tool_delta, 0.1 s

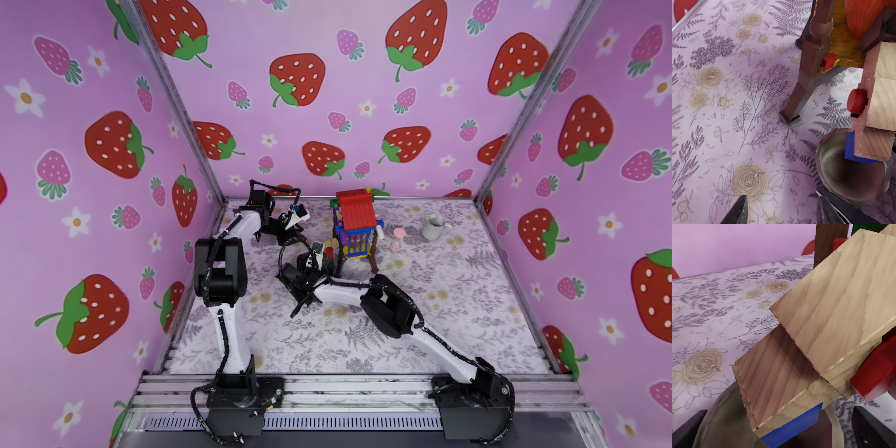R -63 843 543, 25 34 91, 96 7 -28, 85. L -128 769 593, 70 67 25, 33 1 -94, 41. Camera 882, -1 77 64, 100 1 0

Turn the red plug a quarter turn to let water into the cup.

R506499498500501501501 L500500500500500500499
